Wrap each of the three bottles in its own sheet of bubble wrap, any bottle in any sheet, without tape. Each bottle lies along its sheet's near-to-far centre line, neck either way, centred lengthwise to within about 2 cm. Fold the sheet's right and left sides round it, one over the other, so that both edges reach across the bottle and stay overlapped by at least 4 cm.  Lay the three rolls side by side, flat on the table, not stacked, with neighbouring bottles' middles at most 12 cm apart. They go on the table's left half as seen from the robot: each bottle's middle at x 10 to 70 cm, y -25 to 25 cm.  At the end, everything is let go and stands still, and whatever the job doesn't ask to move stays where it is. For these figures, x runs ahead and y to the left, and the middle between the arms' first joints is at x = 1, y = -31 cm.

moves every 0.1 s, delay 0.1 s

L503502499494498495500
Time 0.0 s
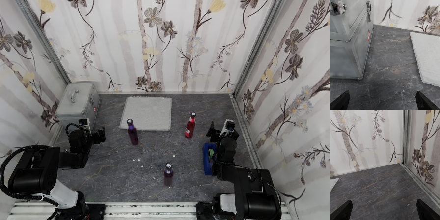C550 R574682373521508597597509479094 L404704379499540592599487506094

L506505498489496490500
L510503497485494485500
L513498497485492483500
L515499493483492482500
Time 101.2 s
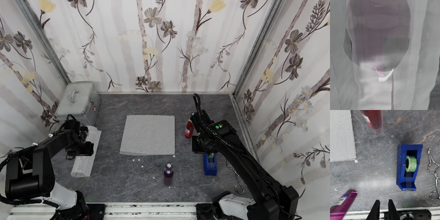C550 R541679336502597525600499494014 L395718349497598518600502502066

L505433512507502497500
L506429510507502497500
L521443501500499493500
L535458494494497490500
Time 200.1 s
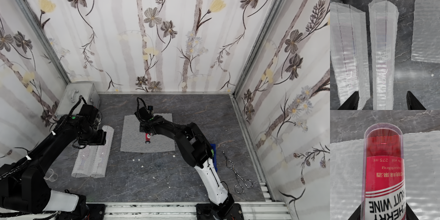C550 R477718391488584553599512504049 L419692351500598522600500502067

R485492507504499506490
R485493507505499506490
R486495506504499506490
R486496506504499505490
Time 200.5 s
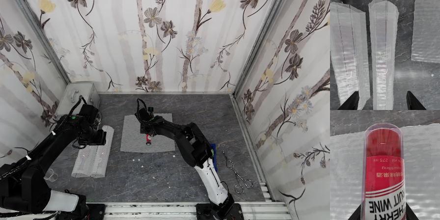C550 R478719390489585551599511503049 L419692351500598522600500502067

R486496506503499505490
R487497505503499505490
R488499504502498504490
R488499504502498504490
R488499504502498504490
R488499504502499504490
R488499504502499504490
R488499504502499504490
R488499504502499504490
R488499504502499504490
R489499504502498504490
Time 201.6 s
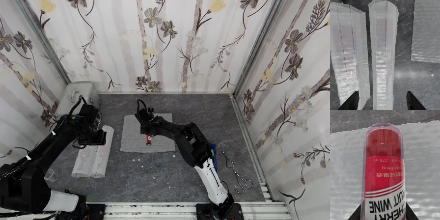C550 R478720389489585551599511503049 L419692351500598522600500502067

R490498504502498504490
R493498503501499503490
R495497502
R495497502
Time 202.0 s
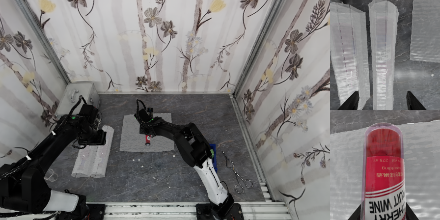C550 R476720390487585552599512504049 L419692351500598522600500502067

R495497502
R495497502
R495497502
R495497502
R496497502
R497497501
R498497501
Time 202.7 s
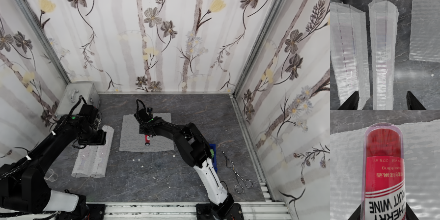C550 R476720390487585552599513504049 L419692351500598522600500502067

R498497501
R498497501
R498497501
R498497501
R498497502
R499497502
R499498501
R499498501
R500498502
R502492500501500500518
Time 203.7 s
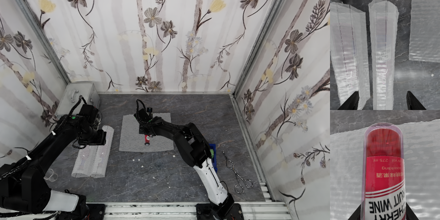C550 R475720390486585552599514504049 L419692351500598522600500502067

R504487499500500499518
R504469499500500499514
R507454497
R510443494498500497500
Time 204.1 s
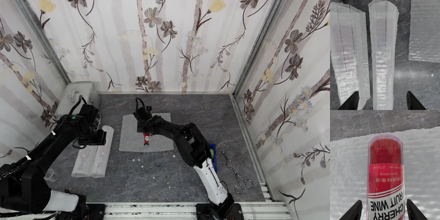C550 R473715392484583553599516505065 L419692351500598522600500502067

R513437492498500496500
R526450482491500494500
R540468471483499490500
R543489469481499489500
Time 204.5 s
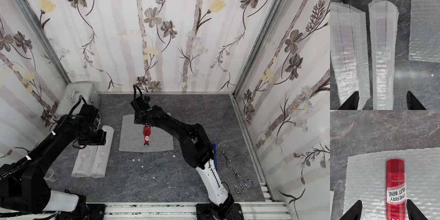C550 R472697392482583553598518506065 L419692351500598522600500502067

R550503465477498487500
R555509463475497487500
R546505467479497489500
R545504467479497490500
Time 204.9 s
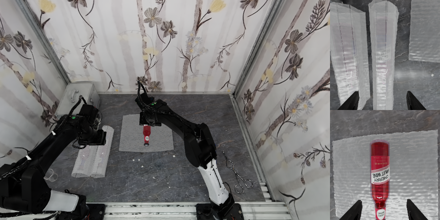C550 R482698385488592537599511504065 L419692351500598522600500502067

R542504466480496491500
R539504468481496491500
R536508470483496492500
R532511473486497493500
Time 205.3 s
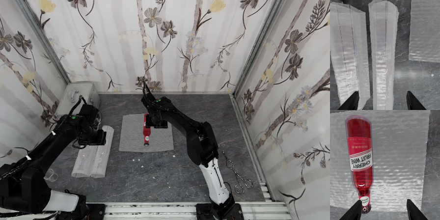C550 R490700380493597522600506505065 L419692351500598522600500502067

R529513476487498493500
R527514476488498493500
R525511479489498494500
R525512480490498494500
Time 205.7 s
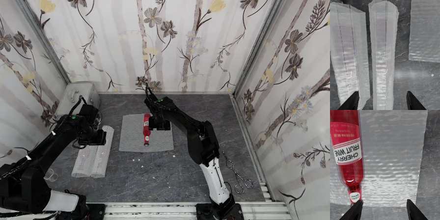C550 R493703377494599515600505506065 L419692351500598522600500502067

R524511480490498494500
R524511480491499494500
R523510481491499494500
R523510481491499494500
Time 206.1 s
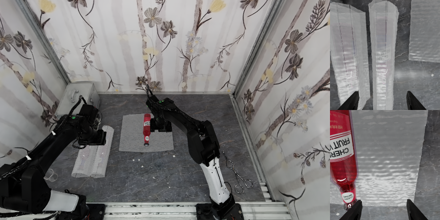C550 R495707375496599510600503506065 L419692351500598522600500502067

R521506484492499495500
R520505484493499495500
R519505485493499495500
R519504484493499495500
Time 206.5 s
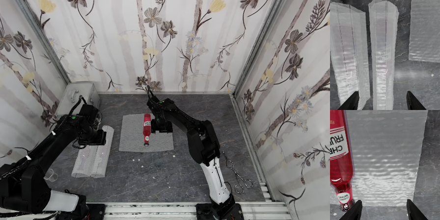C550 R496707375496599509600503507065 L419692351500598522600500502067

R518503485494499495500
R518503485494499495500
R518504485494499495500
R518503485494499495500
R518503485494500495500
R518503486494500495500
R518503486494500495500
R518503486494500495500
R518502486494500495500
R518502486494500495500
R516501487495499496500
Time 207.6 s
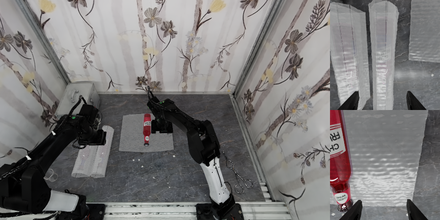C550 R497708374496600508600503507065 L419692351500598522600500502067

R514500488495499496500
R513500489496499496500
R512499490496499497500
R512499490496500497500
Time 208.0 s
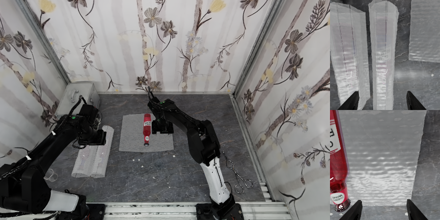C550 R497709374497600507600502507065 L419692351500598522600500502067

R512498490496500497500
R512499490496500497500
R512499490496500497500
R512499490496500497500
R512499490496500497500
R512498490496500497500
R511498491497499497500
R507497493
R504497495
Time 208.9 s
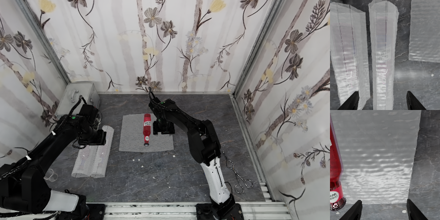C550 R499709372499600505600501507065 L419692351500598522600500502067

R504497496
R504498496
R504497496
R504498496
R504497496
R504497496
R503497496
R503497496
R503497496
R502512496499500499514
R500527495499501499514
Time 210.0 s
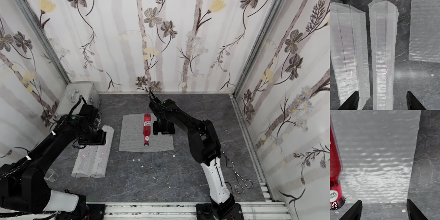C550 R500709372499600505600500507069 L419692351500598522600500502067

R500526497500501499508
R498527501
R496527505
R498530502500501499500
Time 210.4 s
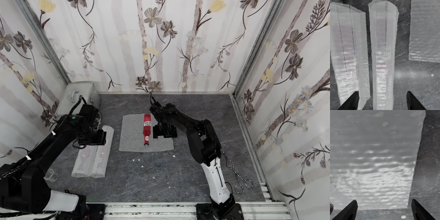C550 R501716370500600504600500507079 L419692351500598522600500502067

R500532499497501497500
R500538492493501497500
R501543486491501497500
R501543482489501497500
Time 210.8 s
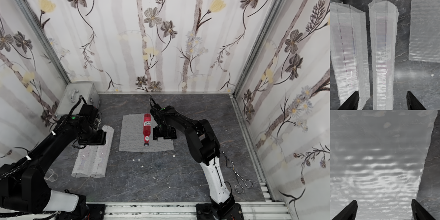C550 R501722370500600502600500507079 L419692351500598522600500502067

R500533484491501498500
R501537481490501497500
R501541478488500497500
R501544476487500497500
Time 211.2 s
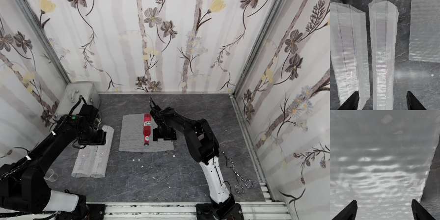C550 R501722370500600502600500507079 L419692351500598522600500502067

R501546475487500497500
R501549473486500497500
R501551472485500497500
R501553470484500497500
R501556468484500497500
R501556468484500497500
R501556468484500497500
R501556468483500497500
R501556468483500497500
R501556469483500497500
R501556468483500497500
R501556468483500497500
R501556468483500497500
R501556468483500497500
R501555468483500497463
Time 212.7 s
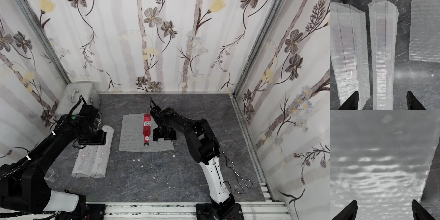C550 R501722370500600502600500507079 L419692351500598522600500502067

R501555469483500497463
R501556469483500497479
R502556469484500496500
R502556469484500496500
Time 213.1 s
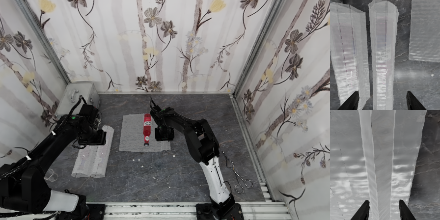C550 R500722370499600502600500507043 L419692351500598522600500502067

R502556469484500496500
R502556469484500496500
R502556469484500496500
R502556469484500496500
R502556469484500496500
R502556469484500496500
R502556469484500496500
R502556469484500496500
R502556469484500496500
R501537477490500497521
R500518485495501498521
R502501493501501497512
